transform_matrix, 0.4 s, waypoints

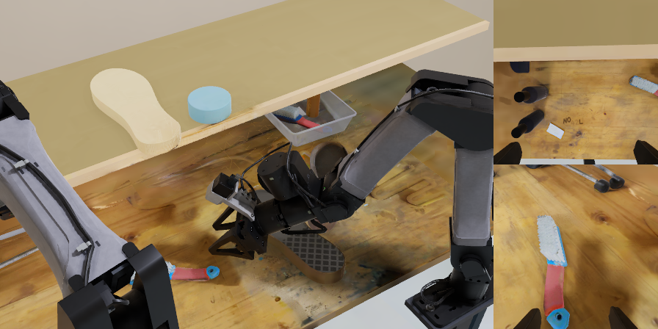R 289 34 78, 49 70 -52, 81 -59 -2, 57. L 272 360 310, 44 1 -90, 1 -100 -1, 92. Camera -364 356 854, 66 -39 -64, -51 -86 0
right matrix: 0.322 0.809 0.491 0.289 0.411 -0.587 0.698 0.034 0.853 -0.023 -0.522 0.078; gripper: 0.057
left matrix: 0.897 0.013 0.442 0.272 0.008 -1.000 0.013 0.360 0.442 -0.008 -0.897 0.310; gripper: 0.092

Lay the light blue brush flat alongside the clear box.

right matrix: 0.297 0.858 0.420 0.273 0.488 -0.514 0.706 0.061 0.821 -0.005 -0.571 0.075; gripper: 0.056
left matrix: 0.897 0.012 0.442 0.271 0.007 -1.000 0.013 0.360 0.442 -0.008 -0.897 0.311
